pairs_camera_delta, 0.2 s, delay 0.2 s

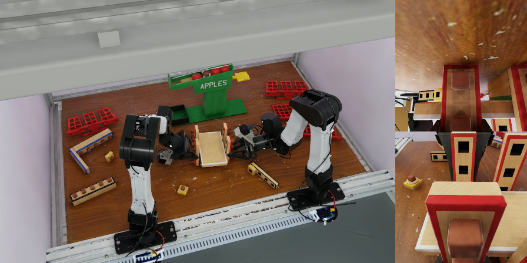R 123 75 1433, -96 27 12, -12 -73 67, 31. L -11 83 1417, 70 42 58, -10 -74 66, 31. Camera 1164, 1 -67 -74

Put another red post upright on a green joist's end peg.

R: position x=-5 y=-5 z=-6 rotation rx=+1.8 ry=-2.2 rz=+0.2 grip=-31 | L: position x=+19 y=-10 z=-9 rotation rx=+0.7 ry=+4.5 rz=-1.4 grip=-31
